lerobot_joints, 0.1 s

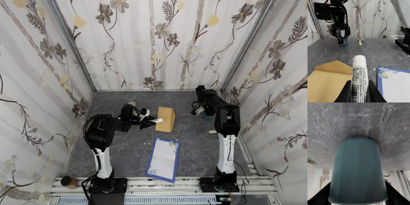R joints 3 131 107 -60 34 -99, 473 -367 76, 12 -56 -82, 98 18 2, 71. L joints -14 112 50 38 73 23, 344 52 134, 1 -99 -13, -100 -1 0, 24. Camera -132 57 900, 64 0 -77, -1 -100 0
{"right_j1.pos": 3.3, "right_j2.pos": 131.3, "right_j3.pos": 107.5, "right_j4.pos": -59.6, "right_j5.pos": 34.2, "right_j6.pos": -98.6, "right_grip.pos": 83, "left_j1.pos": -13.5, "left_j2.pos": 112.4, "left_j3.pos": 49.5, "left_j4.pos": 38.4, "left_j5.pos": 72.7, "left_j6.pos": 23.3, "left_grip.pos": 28}

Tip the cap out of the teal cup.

{"right_j1.pos": 2.1, "right_j2.pos": 123.3, "right_j3.pos": 105.6, "right_j4.pos": -59.0, "right_j5.pos": 18.4, "right_j6.pos": -88.0, "right_grip.pos": 70, "left_j1.pos": -13.5, "left_j2.pos": 112.4, "left_j3.pos": 49.5, "left_j4.pos": 38.4, "left_j5.pos": 72.7, "left_j6.pos": 23.3, "left_grip.pos": 0}
